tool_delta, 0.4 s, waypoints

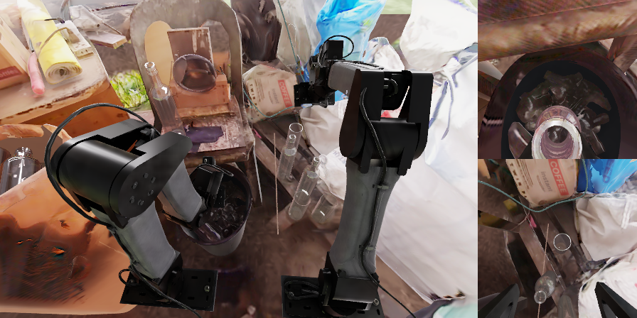R 223 489 612, -1 79 62, 100 0 2, 79. L -111 626 344, -1 74 67, 100 4 -3, 28. Camera 576, -3 80 60, 100 3 0

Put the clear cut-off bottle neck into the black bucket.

R500500500500500500501 L485506533498510497493
